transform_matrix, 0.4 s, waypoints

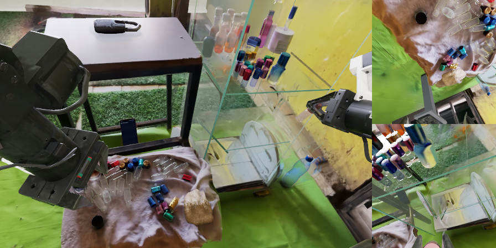R 286 -286 289, 86 2 -51, -16 -93 -32, 16. L 206 164 224, 9 -30 -95, 87 -44 22, 50. Camera 6 95 568, 66 -23 -71, -22 -97 12
right matrix: 0.482 -0.164 0.861 0.286 -0.359 -0.933 0.023 -0.286 0.799 -0.320 -0.509 0.289; gripper: 0.016
left matrix: 0.485 0.871 0.085 0.206 0.846 -0.442 -0.298 0.164 -0.222 0.217 -0.951 0.224; gripper: 0.050

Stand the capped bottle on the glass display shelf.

right matrix: 0.584 -0.014 0.812 0.394 -0.047 -0.999 0.017 -0.362 0.810 -0.048 -0.584 0.314; gripper: 0.011
left matrix: 0.485 0.870 0.086 0.206 0.846 -0.442 -0.298 0.164 -0.222 0.217 -0.951 0.224
